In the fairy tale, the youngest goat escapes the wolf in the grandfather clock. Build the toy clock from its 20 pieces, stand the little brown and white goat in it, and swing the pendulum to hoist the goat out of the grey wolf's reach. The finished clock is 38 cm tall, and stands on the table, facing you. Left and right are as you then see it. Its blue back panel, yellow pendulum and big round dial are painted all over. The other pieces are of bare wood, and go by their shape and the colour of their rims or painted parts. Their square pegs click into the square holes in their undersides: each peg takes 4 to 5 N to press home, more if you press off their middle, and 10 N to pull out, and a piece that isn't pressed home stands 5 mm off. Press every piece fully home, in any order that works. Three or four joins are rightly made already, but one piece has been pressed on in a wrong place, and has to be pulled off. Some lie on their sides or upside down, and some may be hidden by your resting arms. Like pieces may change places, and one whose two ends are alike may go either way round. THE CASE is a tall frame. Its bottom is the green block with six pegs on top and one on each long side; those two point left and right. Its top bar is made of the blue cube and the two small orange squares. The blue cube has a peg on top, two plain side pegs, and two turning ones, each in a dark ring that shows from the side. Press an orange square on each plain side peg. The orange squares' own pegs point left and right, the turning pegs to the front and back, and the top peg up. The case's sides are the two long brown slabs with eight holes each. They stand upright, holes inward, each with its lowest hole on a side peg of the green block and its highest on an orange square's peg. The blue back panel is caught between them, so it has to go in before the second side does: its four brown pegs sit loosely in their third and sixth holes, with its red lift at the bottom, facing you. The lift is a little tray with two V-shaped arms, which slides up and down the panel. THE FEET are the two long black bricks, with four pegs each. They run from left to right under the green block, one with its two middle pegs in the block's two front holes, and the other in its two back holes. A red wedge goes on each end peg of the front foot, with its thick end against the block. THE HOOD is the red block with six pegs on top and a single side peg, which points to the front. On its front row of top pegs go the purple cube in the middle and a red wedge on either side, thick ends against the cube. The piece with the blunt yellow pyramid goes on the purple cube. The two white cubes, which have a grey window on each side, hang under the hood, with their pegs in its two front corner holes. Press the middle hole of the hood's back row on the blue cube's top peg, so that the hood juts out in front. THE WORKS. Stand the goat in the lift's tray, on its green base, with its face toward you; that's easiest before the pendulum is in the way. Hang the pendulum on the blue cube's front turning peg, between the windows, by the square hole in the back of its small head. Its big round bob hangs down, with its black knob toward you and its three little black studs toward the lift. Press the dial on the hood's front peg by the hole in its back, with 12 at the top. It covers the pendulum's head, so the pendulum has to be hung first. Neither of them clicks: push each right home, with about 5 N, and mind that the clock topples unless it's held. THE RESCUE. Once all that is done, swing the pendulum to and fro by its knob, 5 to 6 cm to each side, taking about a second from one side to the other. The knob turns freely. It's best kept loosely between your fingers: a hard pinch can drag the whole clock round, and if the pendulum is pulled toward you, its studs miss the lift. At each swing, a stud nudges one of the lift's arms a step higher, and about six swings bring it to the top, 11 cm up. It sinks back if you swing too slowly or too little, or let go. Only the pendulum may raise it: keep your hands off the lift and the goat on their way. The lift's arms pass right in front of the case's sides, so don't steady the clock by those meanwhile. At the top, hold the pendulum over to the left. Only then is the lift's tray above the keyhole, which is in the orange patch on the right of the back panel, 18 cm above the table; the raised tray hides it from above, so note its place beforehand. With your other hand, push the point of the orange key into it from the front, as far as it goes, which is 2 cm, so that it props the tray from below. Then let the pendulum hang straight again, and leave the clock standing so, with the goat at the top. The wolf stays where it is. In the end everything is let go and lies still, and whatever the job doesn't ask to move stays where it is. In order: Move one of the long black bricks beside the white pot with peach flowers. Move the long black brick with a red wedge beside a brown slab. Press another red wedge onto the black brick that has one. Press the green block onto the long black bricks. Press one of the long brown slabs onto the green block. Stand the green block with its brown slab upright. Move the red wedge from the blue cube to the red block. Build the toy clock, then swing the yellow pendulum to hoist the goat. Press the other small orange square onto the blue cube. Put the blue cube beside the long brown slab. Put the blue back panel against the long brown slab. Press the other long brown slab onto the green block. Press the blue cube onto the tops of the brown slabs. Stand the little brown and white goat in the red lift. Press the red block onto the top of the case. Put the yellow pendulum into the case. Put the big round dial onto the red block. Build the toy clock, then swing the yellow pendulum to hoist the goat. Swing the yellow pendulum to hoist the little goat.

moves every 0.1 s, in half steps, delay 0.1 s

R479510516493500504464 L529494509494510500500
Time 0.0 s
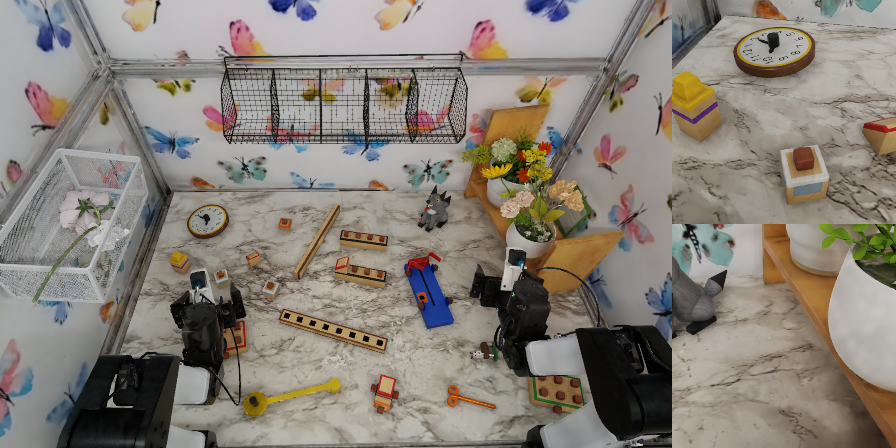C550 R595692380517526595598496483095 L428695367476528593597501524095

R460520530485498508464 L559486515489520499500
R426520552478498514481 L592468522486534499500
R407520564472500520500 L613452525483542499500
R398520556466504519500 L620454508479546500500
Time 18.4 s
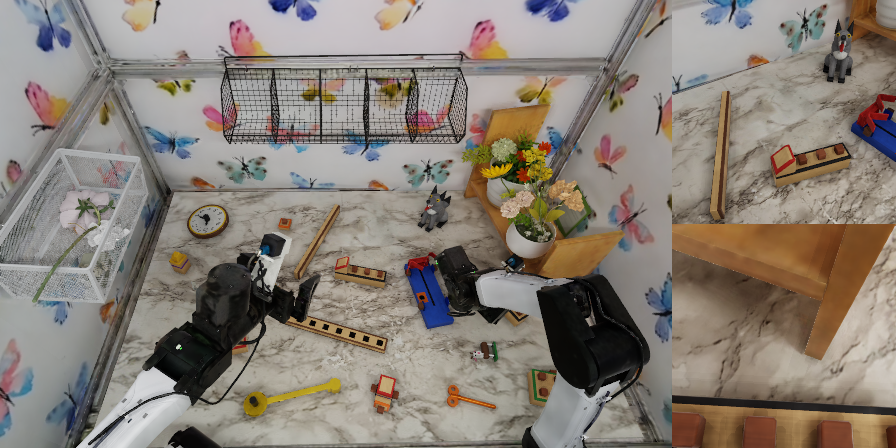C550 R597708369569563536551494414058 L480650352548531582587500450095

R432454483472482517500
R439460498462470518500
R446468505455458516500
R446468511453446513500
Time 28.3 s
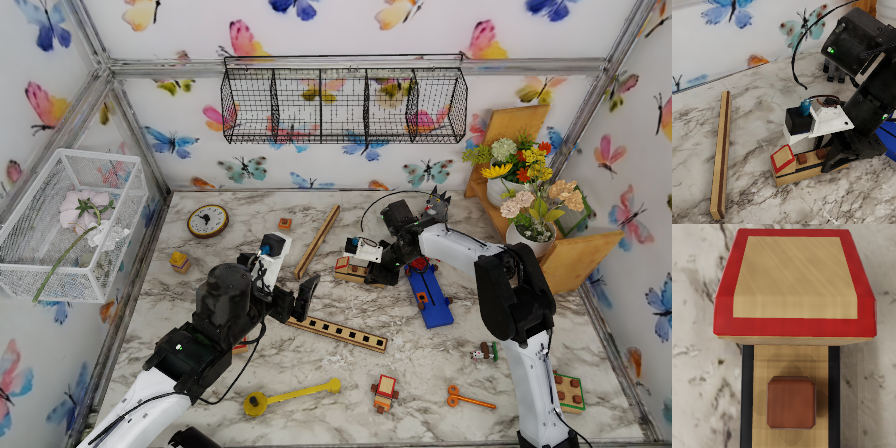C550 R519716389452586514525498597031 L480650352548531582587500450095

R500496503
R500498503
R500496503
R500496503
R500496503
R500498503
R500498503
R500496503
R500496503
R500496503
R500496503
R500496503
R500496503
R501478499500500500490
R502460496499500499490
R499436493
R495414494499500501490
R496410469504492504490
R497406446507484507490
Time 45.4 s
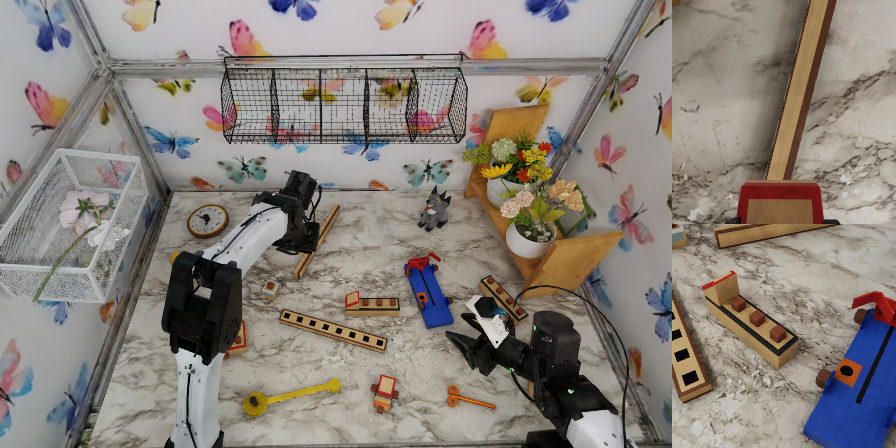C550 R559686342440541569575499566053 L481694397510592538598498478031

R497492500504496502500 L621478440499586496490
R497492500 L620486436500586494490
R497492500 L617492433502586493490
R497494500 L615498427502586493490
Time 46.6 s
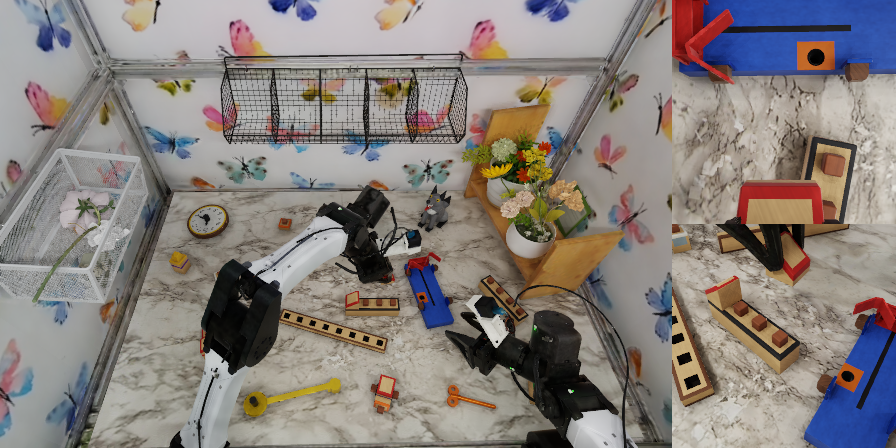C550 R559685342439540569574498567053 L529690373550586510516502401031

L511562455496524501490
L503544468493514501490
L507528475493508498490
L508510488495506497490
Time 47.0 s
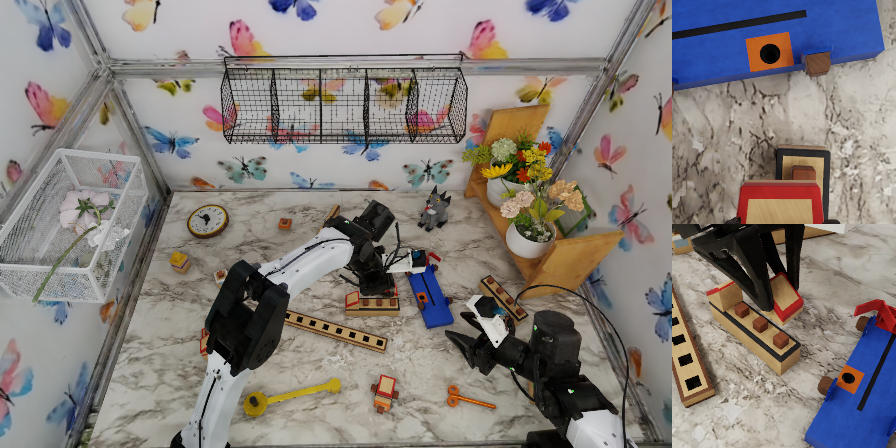C550 R559685342439539569574498567053 L530697369549587505505503400031

L505504493495506497490
L505506490495506497490
L508502488495506497490
L506498486495504497490
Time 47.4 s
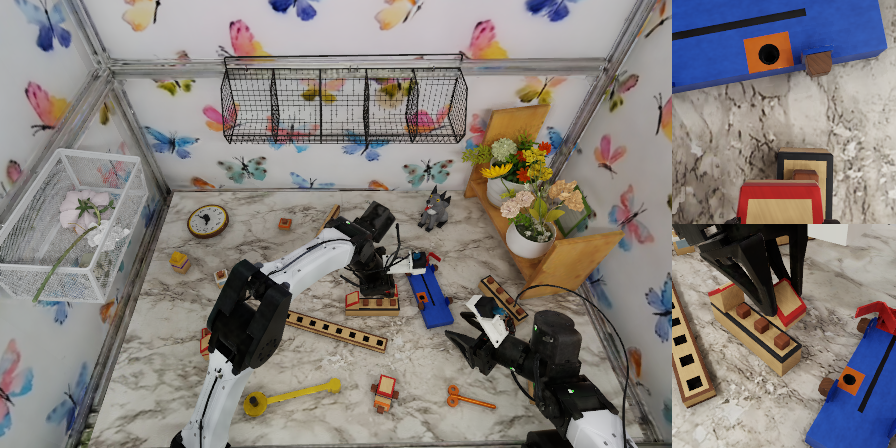C550 R559685342438539568574498568053 L531698369549587505503504400031

L506498486495504497490
L506498486495504497490
L506498486495504497490
L506498486495504497490
L506498486495502497490
L506498486495502497490
L506498486493502495490
L506498486493502495490
L506498486495502497490
L506498486495502497490
L511502479492504494490
L516504473489506494490
L516506470489506494490
L516512470489506494490
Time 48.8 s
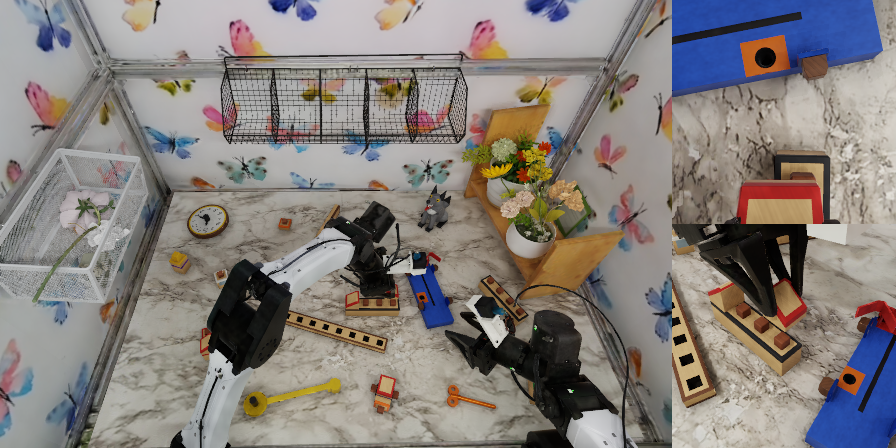C550 R559685342438539568574498568053 L531698369550586504502503400031

L517518471492504494490
L513518472490504495490
L510514475492502497490
L511506477492504497490
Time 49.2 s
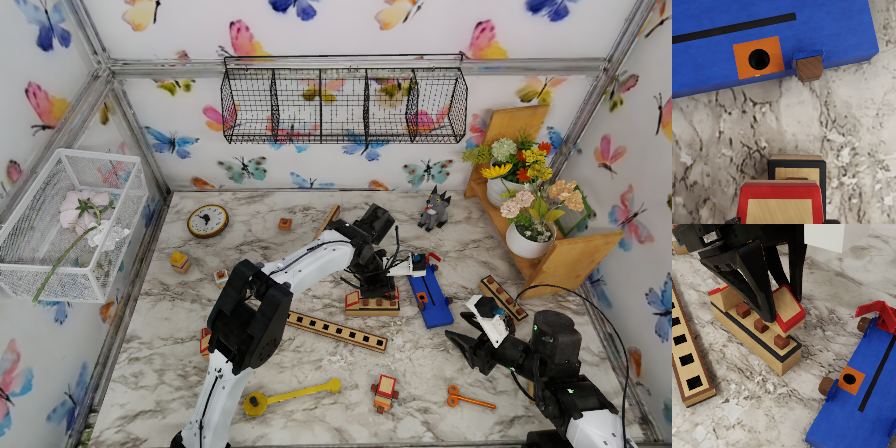C550 R559685342438539568574498568053 L531699368551586503502502400031

L508508482495502497490
L505508488496500498490
L503508489
L502510487
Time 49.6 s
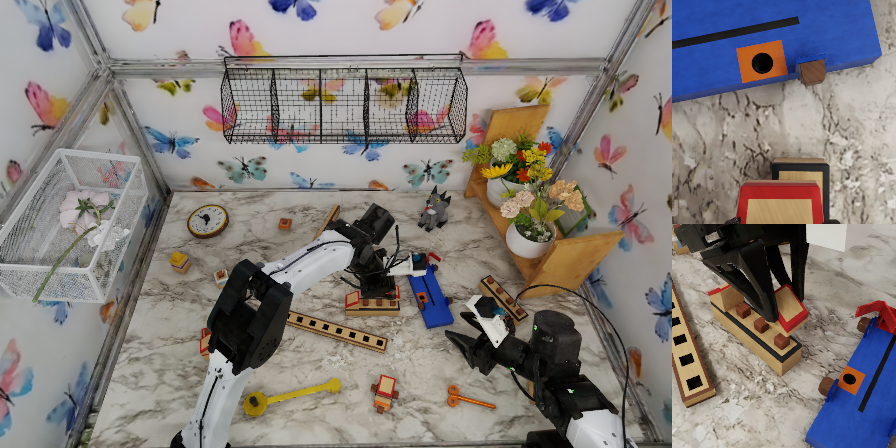C550 R559685342438539568574498568053 L532699368552585503502503400031

L502510485
L504510483
L504510483
L502510482
L504510483
L504510483
L504510483
L504510483
L504510483
L501510486
L501508486
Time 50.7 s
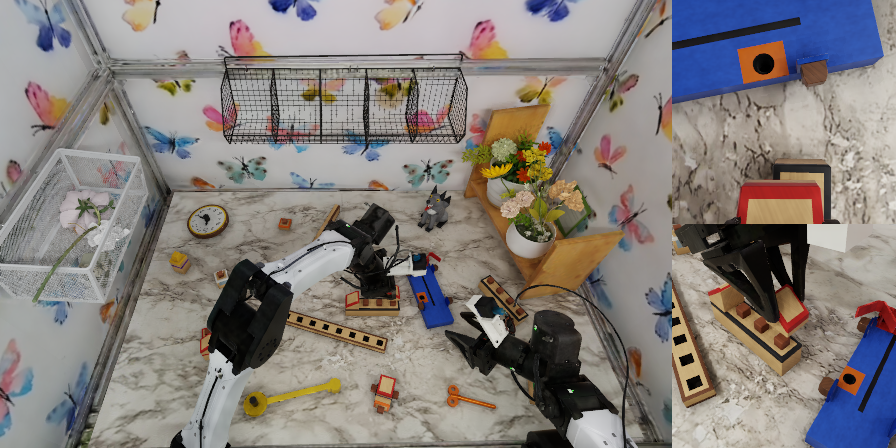C550 R559685342438539568574498568053 L532700368552585503502503400031

L503504489
L505500490
L506498492
L506498492
L506498492
L506498492
L506498492
L505498493
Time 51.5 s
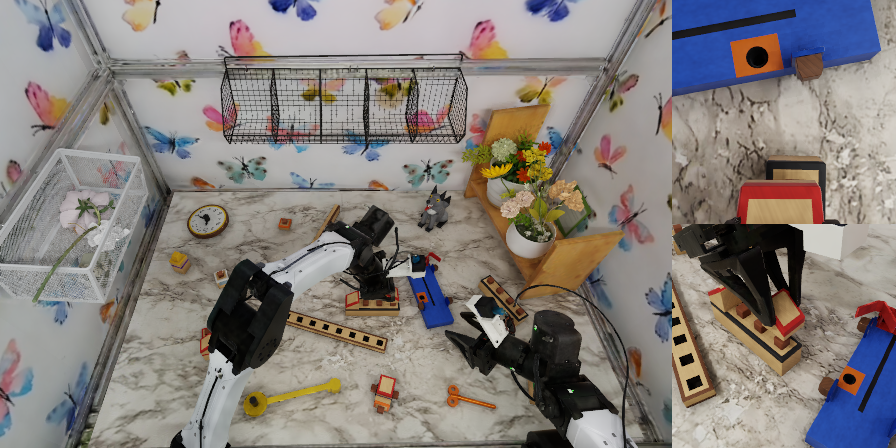C550 R559685342438539568574498568053 L531700368552586502502502400031

L503498495
L502500496
hold
hold
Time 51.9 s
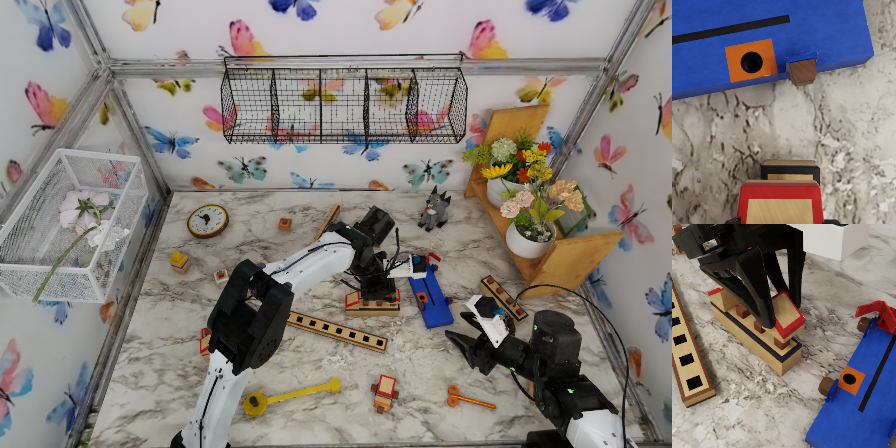C550 R559685342438539568574498568053 L532701367552585502502501400031

hold
hold
L503500497
L504502496
L504502496
L504504496
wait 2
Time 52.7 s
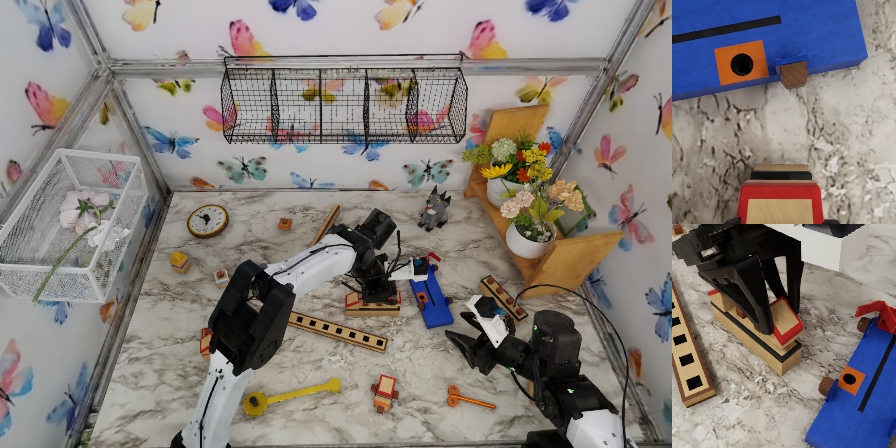C550 R559685342438539568574498568053 L533701366552585501501500400031

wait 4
L499500501
L499502501
L496504501
L497504503
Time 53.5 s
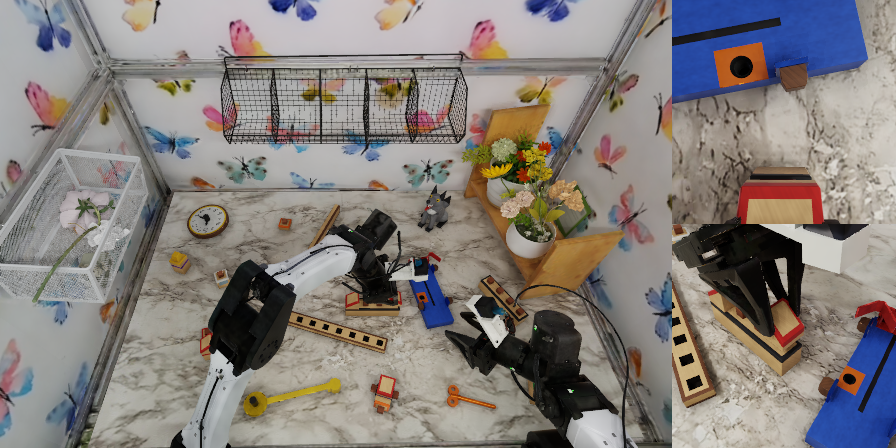C550 R559685342438539568574498568054 L533702366552585501502500400031

L497502503
L498498504
L498498504
L497498503
L497498503
L497498503
L498498504
L498498504
L498498504
L498498504
L498498504
L498498504
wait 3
L500500503
L500502503
hold
L500504503
L501506501
L500508500
L500512500
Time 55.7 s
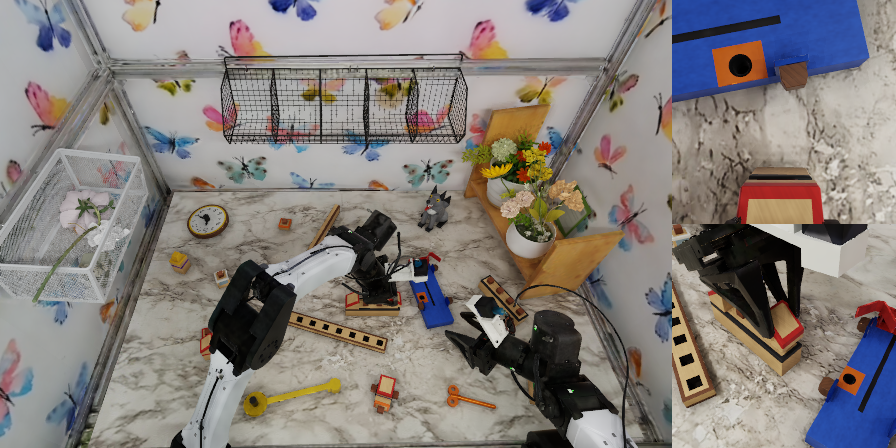C550 R559685342438539568574498568054 L533702366552585501502501400031

L499514499
L499514499
L497514497
L497512497
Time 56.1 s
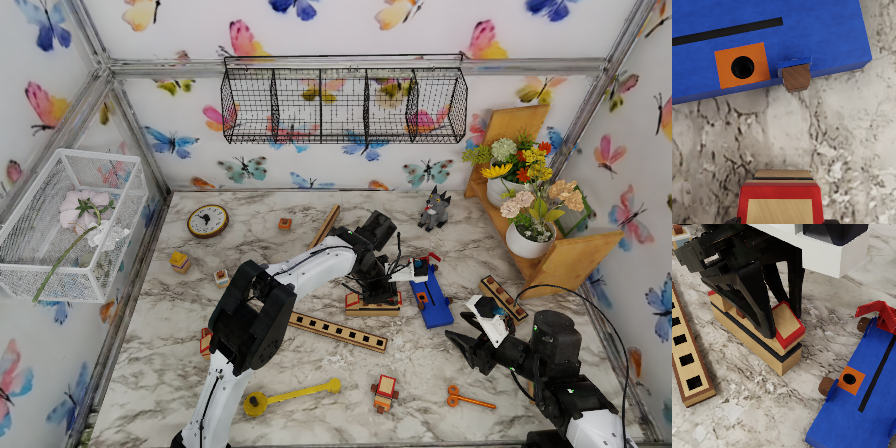C550 R559685342438539568574498568054 L533702366553585502502501400031

L497512497
L497512497
L497512497
L497512497
L496512498
L496512498
L497512497
L497512497
L497512497
L497512497
L497512497
L497512497
L497512497
L499500499
L500488500500500500490
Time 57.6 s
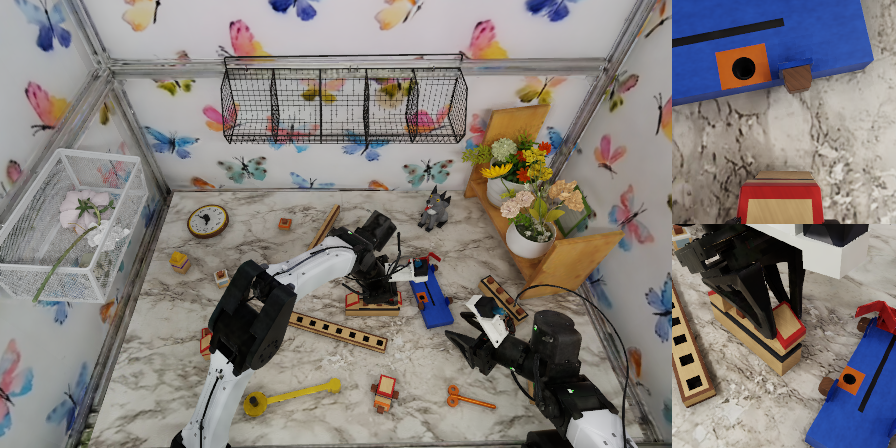C550 R559685342438539568574498568054 L533703366553585502501501400031

L499476501
L497464500
L499456499
L501450501
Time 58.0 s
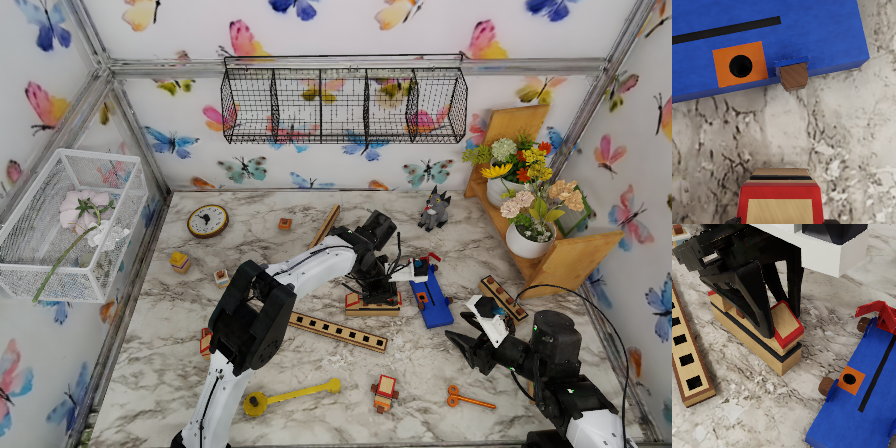C550 R559685342438539568574498568054 L533702366552585501502501400031

L501450501
L501450501
L501458501
L501464501
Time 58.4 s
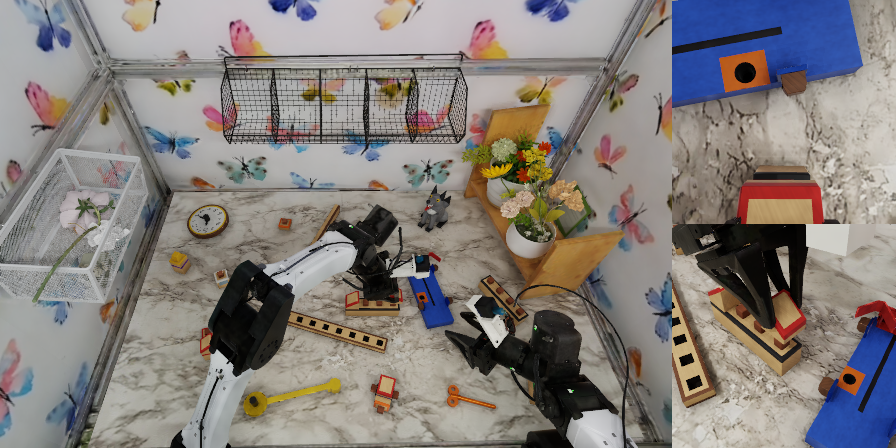C550 R559685342438539568574498568054 L533699366552585501502500400031

L501474501
L501480501
L503486503
L503492503
L501498501
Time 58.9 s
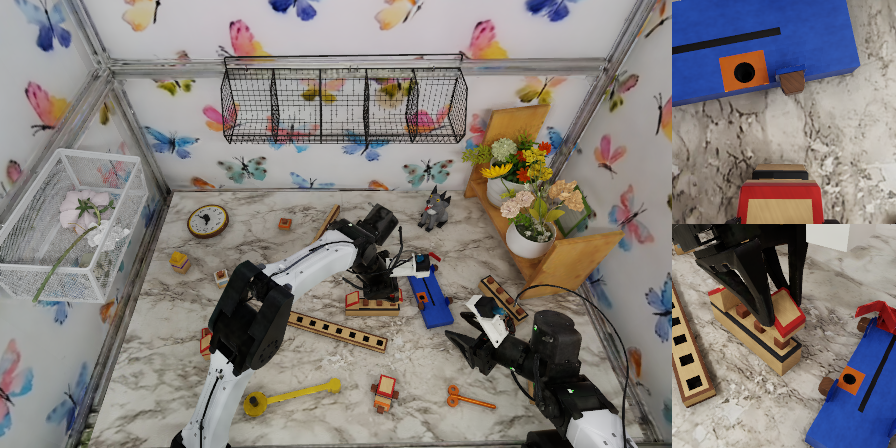C550 R559685342438539568574498568054 L533698366552585501502500400031

hold
L501492501
L503486503
L503486503
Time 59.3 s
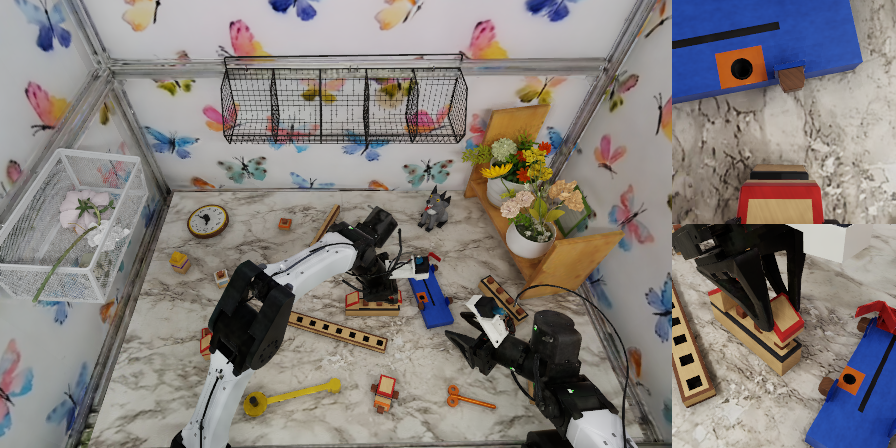C550 R559685342438539568574498568054 L533700366552585501502500400031

L501486501
L501486501
L501486501
L501486501
L500486500
L501486501
L500486500
L500486500
L500486500
R500504500499498499500 L500492500
R497510500 L499496501
R497510500 L499500501503502500490
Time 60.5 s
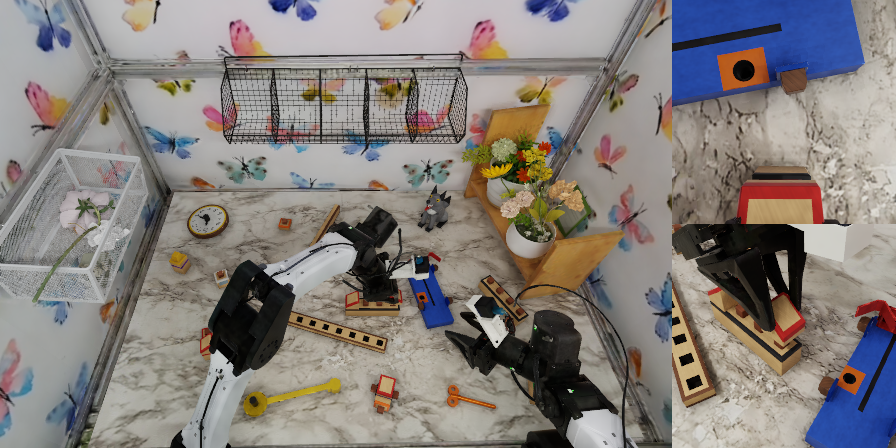C550 R559686342439540568574498567054 L533700366552585501502500400031

R500504500 L500500503
R500502500 L500502503
R496500498 L498506504501502501490
R496500498 L497504503
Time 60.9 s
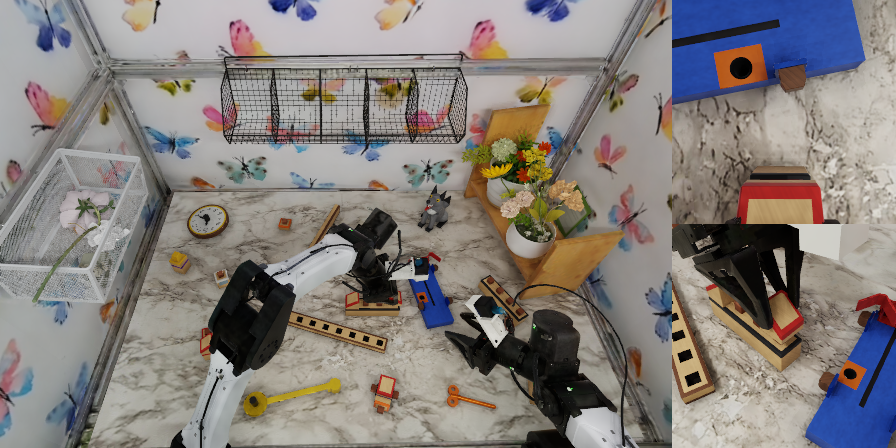C550 R559686342439541568574499567054 L533701366552585501501500400031

hold
hold
hold
hold
hold
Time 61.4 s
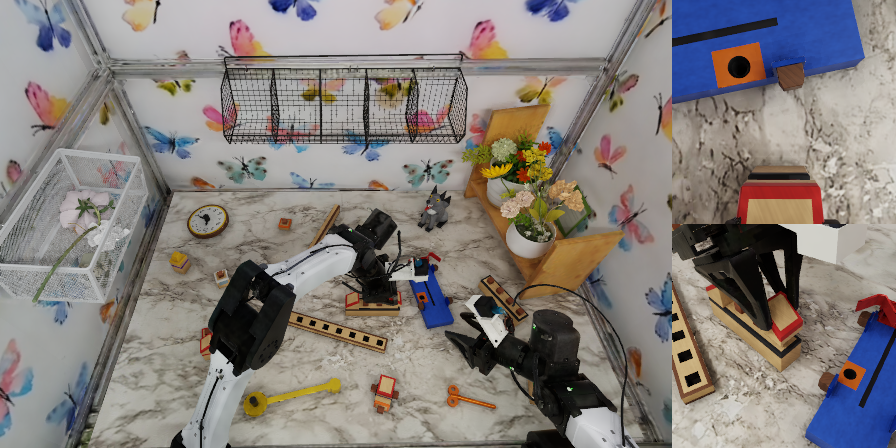C550 R559686342439541568574499567054 L533701366552585501500501400031

hold
R497502497 L501498504
R497504497 L501496504
R497504497 L500498503
